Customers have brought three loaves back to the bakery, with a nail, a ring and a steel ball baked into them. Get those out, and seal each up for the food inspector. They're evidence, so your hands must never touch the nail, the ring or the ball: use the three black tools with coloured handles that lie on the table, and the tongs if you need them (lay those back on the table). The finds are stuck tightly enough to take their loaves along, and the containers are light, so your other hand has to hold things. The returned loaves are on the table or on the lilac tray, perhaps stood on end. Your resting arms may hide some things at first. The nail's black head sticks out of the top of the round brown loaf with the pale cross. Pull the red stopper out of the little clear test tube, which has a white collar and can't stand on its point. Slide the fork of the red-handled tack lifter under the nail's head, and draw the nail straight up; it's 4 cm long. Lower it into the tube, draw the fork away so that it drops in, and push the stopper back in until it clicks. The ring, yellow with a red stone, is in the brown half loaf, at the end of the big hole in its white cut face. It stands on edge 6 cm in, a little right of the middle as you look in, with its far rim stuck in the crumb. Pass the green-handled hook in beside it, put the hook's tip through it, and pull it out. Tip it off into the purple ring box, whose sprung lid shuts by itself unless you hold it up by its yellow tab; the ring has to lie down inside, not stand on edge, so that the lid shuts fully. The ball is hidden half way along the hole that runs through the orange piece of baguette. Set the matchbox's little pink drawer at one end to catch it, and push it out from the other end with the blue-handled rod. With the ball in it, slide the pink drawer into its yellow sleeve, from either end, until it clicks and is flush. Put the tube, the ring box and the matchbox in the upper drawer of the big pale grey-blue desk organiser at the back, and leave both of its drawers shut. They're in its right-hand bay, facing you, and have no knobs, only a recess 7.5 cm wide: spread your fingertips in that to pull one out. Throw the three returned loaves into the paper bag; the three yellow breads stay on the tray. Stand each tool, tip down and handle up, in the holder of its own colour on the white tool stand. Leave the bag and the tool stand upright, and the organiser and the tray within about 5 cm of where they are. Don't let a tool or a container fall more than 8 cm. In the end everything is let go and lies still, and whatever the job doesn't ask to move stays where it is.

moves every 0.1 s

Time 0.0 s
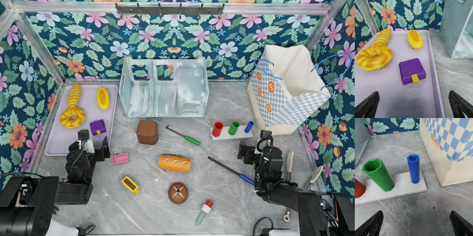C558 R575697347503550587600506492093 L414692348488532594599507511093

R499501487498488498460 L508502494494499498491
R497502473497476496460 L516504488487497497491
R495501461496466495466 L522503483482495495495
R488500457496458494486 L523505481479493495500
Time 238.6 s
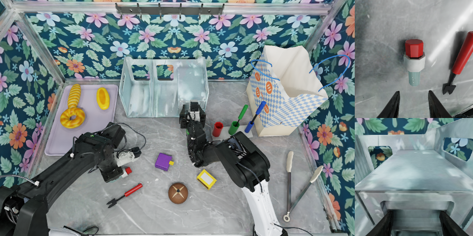C558 R512691388496509600600501504065 L439696313497600499552501415039

R502502499499501500509
R501501499499501500509
R501501499499501500509
R501502499499501500509
R501502499499501500509
R501502498499500500509
R500502497499500500509
R501502492498500500509
R501502486497501500509
R501502476495501499509
R502502467494500499509
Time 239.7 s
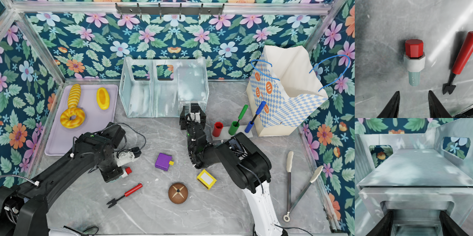C558 R513691385496510599600501504065 L439696313497600499552501415039

R503502462494501499509
R503502460494501499509
R503502460494502499509
R503502460493502499509
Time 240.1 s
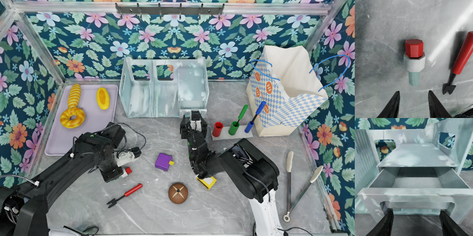C558 R513691374495516599600501505065 L439696313497600499552501415039

R503501460493502499509
R503501460493502499509
R503501462494502499509
R503501466495502499509
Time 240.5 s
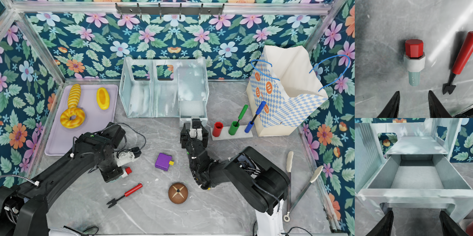C558 R513691363495522597600501505065 L439696313497600499552501415039

R503501471496502499509
R503501479497502499509
R503500481498502499509
R503500482498502499509
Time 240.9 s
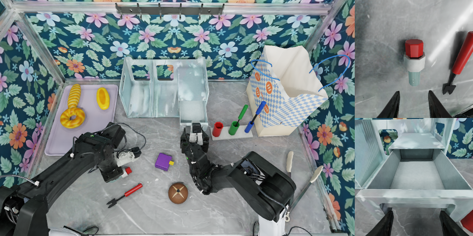C558 R513691358495525597600501505066 L439696313497600499552501415039

R503500481498502499509
R503500482498502499509
R503500483498502499509
R503500483499502499509
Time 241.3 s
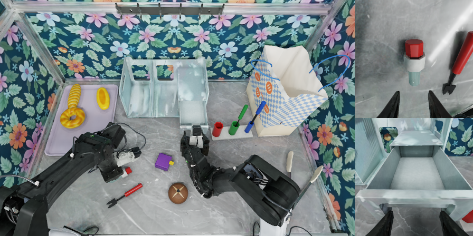C558 R514691355496527596600501504066 L439696313497600499552501415039

R503500484499501499509
R502500487499501499508
R502500490499501499508
R502500491500501499508
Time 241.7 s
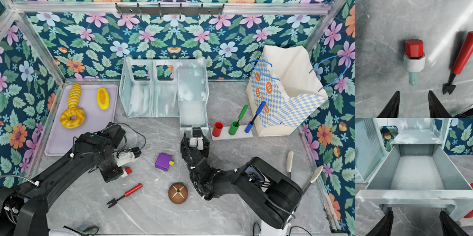C558 R514691353496528596600501504066 L439696313497600499552501415039

R502500492500501499509
R502500492500501499509
R502500492500501499508
R502500493500501499508
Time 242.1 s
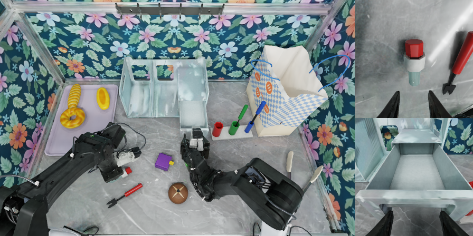C558 R514691352496528596600501504066 L439696313497600499552501415039

R502500496500501499509
R502500499500501499508
R502499500500501499508
R502500500500501499508
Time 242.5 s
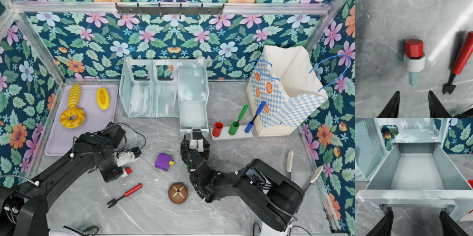C558 R514691351496528596600501504066 L439696313497600499552501415039

R502500500500501499509
R502500500500501500508
R502500500500501500508
R502500500500501500508
R502500501500501500508
R502500500501501500508
R502499501501501500508
R502499501501501500509
R502499501500501500508
R501500500500501500496 L483491505502492498500
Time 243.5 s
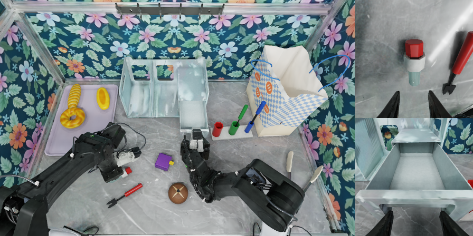C558 R514691351496529596600501504066 L439696313498600499553501415039

L466481510504485496500
L452473514506479494500
L450467514507479494500
R500497494499499501500 L453468512507480493500
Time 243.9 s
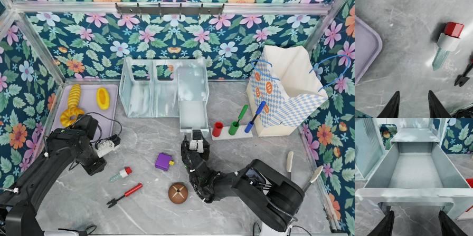C558 R514692351497529596600500503063 L423689318502600506572503431039

R501495487497499501500 L454470511506481493500
R500500500500500500500 L500500500500500500500
R500500500500500500500 L500500500500500500500
R495502502 L508505497499503500500
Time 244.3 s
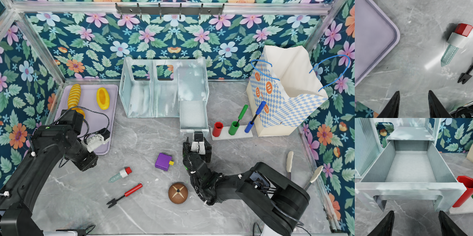C558 R516691349500530595600497501063 L419685320504600509576503435039

R493501502 L490502499500496500500
R493501502500497502500 L493502499
R493501502500497502500 L497502499
R492501502500497502500 L497502499
R492501502500497502500 L497502499
R487500508501495504500 L505507494498503502500
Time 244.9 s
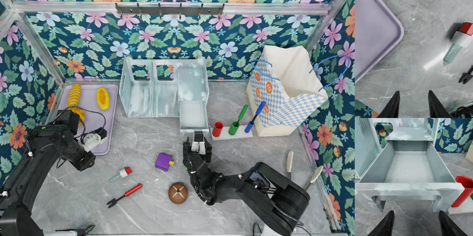C558 R517691349501530595600497500063 L417685320504600509578502438039

R482500513502493505500 L513512489497507502500
R484497505501493505500 L495501494499499500500
R489491495499495505500 L474487503503490497500
R493484488496496504500 L454474512507481495500
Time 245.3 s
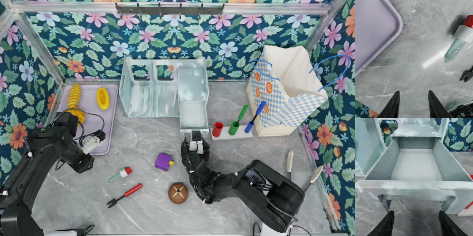C558 R514693349496531595600499504063 L413685318504600508581502442039

R496479484493497503500 L451466515508479494500
R492479482489498503500 L473475511506488495500
R489486481485500502500 L492488504502496495500
R481497481482502501500 L506500499499501496500
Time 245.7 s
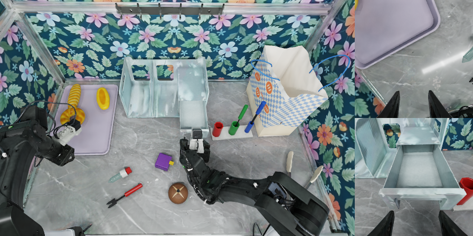C558 R511685345495538592600503504063 L401678322503599516590504456039

R478505478480505501500 L507502498498502496500
R476513474478508500500 L506501500499502497500
R477519471476511500500 L505501500499502497500
R477527469474513498500 L504500501
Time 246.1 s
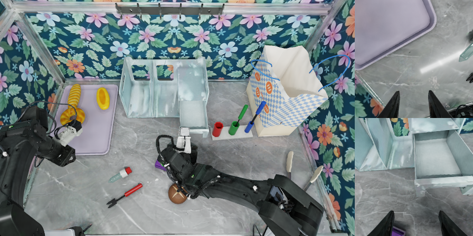C558 R499684340496554584600509500063 L403678321506599515590501456039

R479532466473514497500 L503499501
R478532462471515497500 L502499501
R476531459470516497500 L501498502
R472531455467517498500 L500498502
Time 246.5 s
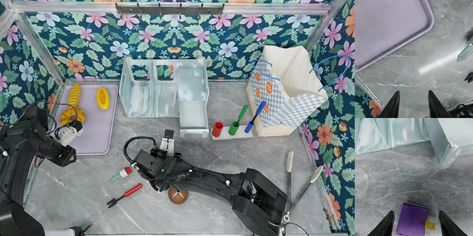C558 R485690332504572569599509486063 L403678321507599514589500455039

R471532451465518497500
R489526459472514496500
R507518468481510494500
R521511477488506492500
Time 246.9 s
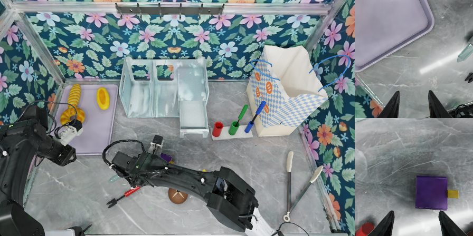C558 R477697324509585552596506473063 L403678322507599515589501455039

R517505486492504494500
R511503490495502496500
R508502492496501496500
R506501494497500497500
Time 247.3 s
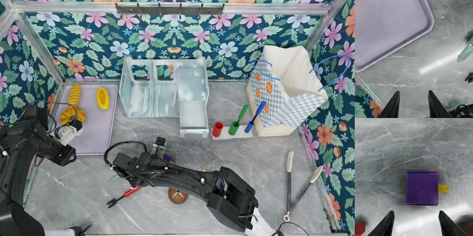C558 R479697322513587548596502471063 L403678322507599515589500455039

R504500496498500497500
R501500498
hold
hold
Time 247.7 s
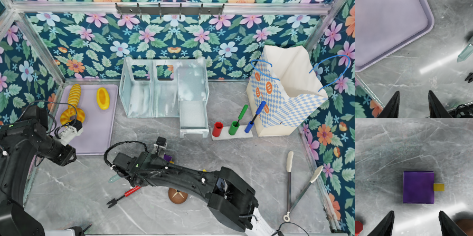C558 R480697321514587547595500470063 L403678322507599515589500455039

R500503499
R499503499
R500502500
hold
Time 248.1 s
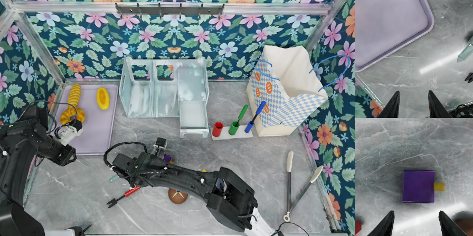C558 R480697321515587547596500471063 L403678322507599515589500455039

hold
hold
R501509504500500500511
R502517506500500500511
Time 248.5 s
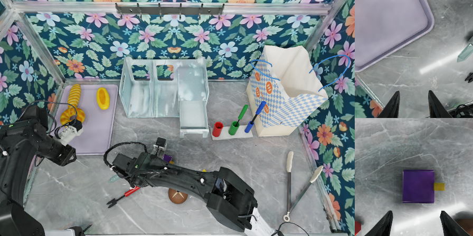C558 R480698321515587547596500471070 L403678322507599515589500455039

R503518506500500500507
R504520507
R504518508
R504516509
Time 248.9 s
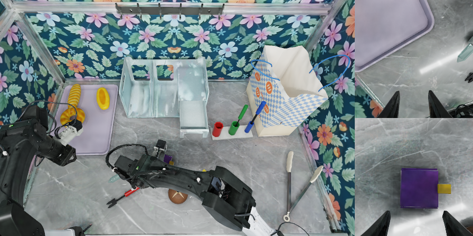C558 R480703321515587547596499471074 L403678322507599515589500455039

R504513508
R504512507
R504511507
R504512507
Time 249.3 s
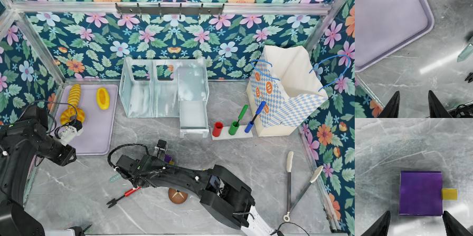C558 R480705323514587547596500471074 L403678322507599515589500455039

R505513507
R505514506
R505511505
R504508504
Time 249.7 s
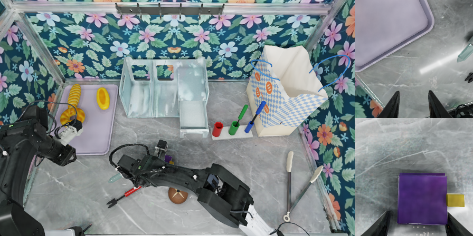C558 R481708324514587547596500471074 L403678322507599515589500455039

R504505504
R505504503
R505503502
R503502501
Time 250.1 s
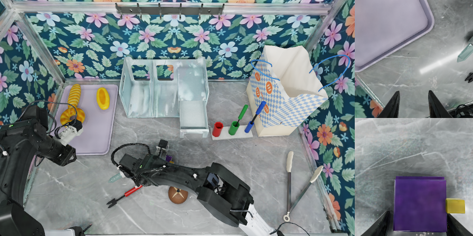C558 R482709324515587547596499471074 L403678322507599515589500455039

hold
hold
hold
hold
R500499500500500500469
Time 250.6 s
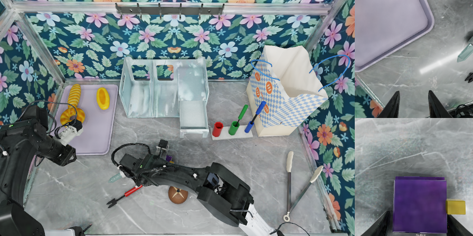C558 R482709324515587547596499471067 L403678322507599515589500455039

R500499500500500500469
R500499500500500500483
R500499500500500500489
R500499500500500500489
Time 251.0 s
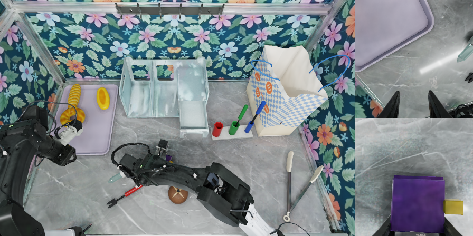C558 R481709325514587547596500471055 L403678322507599515589500455039

R500499500500500500489
R500482500
R500465500
R500445500
R499427502
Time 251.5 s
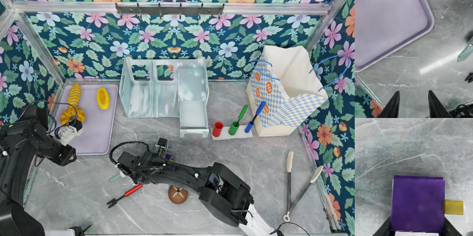C558 R481704324516588545596497471055 L403678322507599515589500455039

R502415502503500502490
R505430500503500502490
R509428499
R516435506501498500490
